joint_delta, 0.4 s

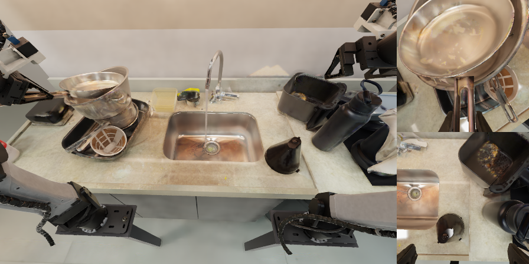R joints -12 76 98 -83 -7 -12, 277 -349 494, 50 2 -87, 3 -100 0, 93. L joints 46 81 88 -82 35 78, 256 435 445, 55 -25 -80, -56 -82 -13, 24. Camera -85 -5 718, 62 4 -78, 4 -100 -2

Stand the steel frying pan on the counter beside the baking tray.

L590458530582535430476
